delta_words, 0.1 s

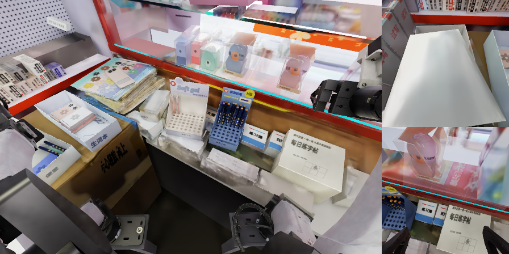R 346 245 299, 21 59 78, 97 0 -26, 93. L -493 374 265, -72 58 37, 47 1 88, 57. Camera 454, 1 76 65, 100 -1 0

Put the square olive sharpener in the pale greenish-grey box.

R right 0 tipaway 0 open 1 L left 16 down 19 tipaway 3 ccw 3 tipleft 4 close 5
